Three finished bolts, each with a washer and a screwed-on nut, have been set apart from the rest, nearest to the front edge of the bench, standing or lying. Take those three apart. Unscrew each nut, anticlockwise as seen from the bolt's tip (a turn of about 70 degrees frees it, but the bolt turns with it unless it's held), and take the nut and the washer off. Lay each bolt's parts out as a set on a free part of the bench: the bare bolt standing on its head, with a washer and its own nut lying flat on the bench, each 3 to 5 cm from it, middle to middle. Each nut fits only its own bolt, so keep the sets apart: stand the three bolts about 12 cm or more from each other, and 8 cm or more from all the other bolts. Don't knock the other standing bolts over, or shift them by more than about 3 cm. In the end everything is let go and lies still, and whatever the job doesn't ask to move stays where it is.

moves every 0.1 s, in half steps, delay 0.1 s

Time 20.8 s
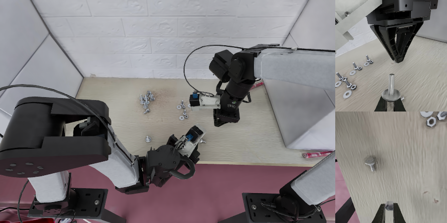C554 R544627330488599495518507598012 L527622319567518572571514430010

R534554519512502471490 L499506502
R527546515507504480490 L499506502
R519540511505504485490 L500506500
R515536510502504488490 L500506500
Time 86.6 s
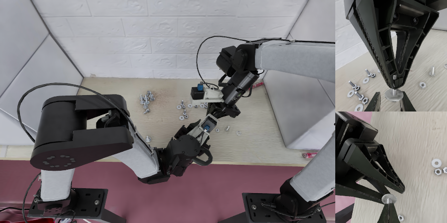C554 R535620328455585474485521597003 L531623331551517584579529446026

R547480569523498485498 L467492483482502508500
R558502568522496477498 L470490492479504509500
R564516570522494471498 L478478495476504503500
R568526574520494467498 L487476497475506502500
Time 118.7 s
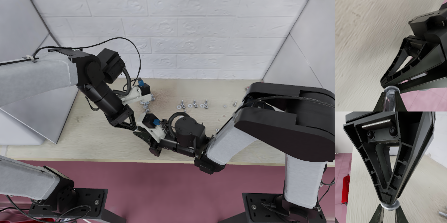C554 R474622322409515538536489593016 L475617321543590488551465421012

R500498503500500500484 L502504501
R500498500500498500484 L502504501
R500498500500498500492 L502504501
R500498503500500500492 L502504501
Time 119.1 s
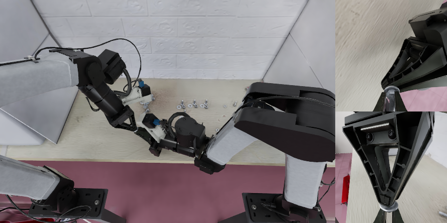C554 R474622322409515538536489593009 L475617321542590487551465422012

R500498503500500500492 L502504501
L502504501482458503490
L502504501461418509490
R500496503 L500502500444386513490
R500496503 L499500502437370515490
R500496503 L499500502433362517490
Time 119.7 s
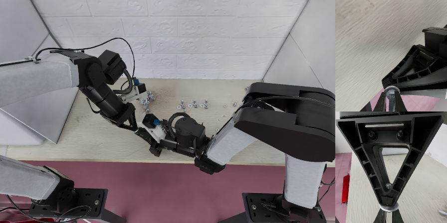C554 R475623322409516538536489593009 L475618321543590487576457452012

R500496503 L499500502432358515490
R500496503 L499500502430358517490
R500496503 L499502502430356517490
R499494504 L497502503430356517490
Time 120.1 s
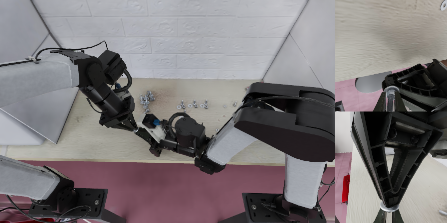C554 R475623322409516538536489593009 L476618320544589487588460525012

R497494503 L497502503429356518490
R496492502 L496502502429356518490
R496490502 L496502502429354518490
R497490503 L493484505451394511490
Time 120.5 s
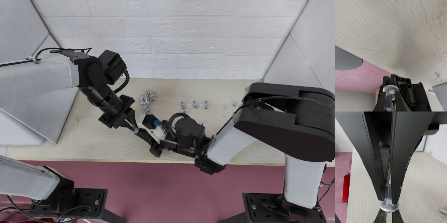C554 R475623321409516537536489593009 L476618320544589488551487585012

R497490503 L488464508472434505490
R497490503 L484450513490466499490
R498490506 L483440517501482496490
R499490507 L483440520508490494490
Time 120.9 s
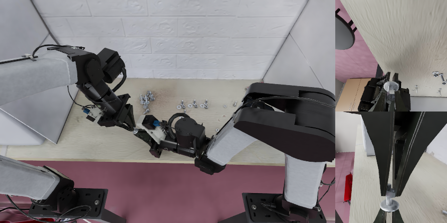C554 R474623321408516536534489593009 L474615320543589486520506598012

R499490507 L486440520511494493490
R499490507 L490436521515496492490
R499490507 L495434522519496487490
R499490507 L497444519518498489490
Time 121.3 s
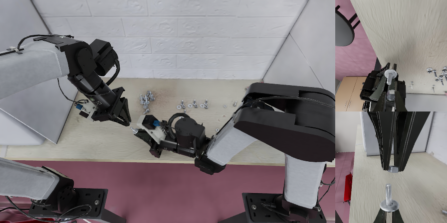C554 R474623321408516536534489593009 L472609321544589489515505599012

R499490504 L500468513512500492490
R497492503 L502488507505502497490
R497492503 L500496506503502497490
R497492503 L500502503501502498490
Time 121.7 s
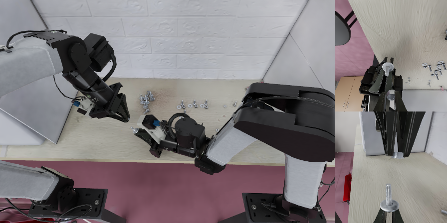C554 R474623321408516536535489593009 L472607322545589491515502599012

R496492502 L499508502497502500490
R496492502 L497514500
R496492502 L497518497496502502490
R497492503 L497516497
R497492503 L497510500
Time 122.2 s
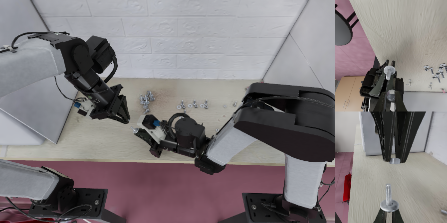C554 R474623321408516537535489593009 L472608321544589489515505599012

R496492502 L499506502
R496492502 L499504502
R496492502 L499504502
R496492502 L499504502
R496492502 L499504502
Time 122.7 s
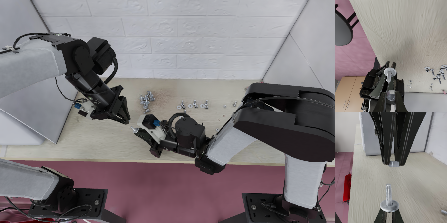C554 R474623321408516537535489593009 L472609321544589489515505599012

R497492503
R499492502
R499494502
R497494500
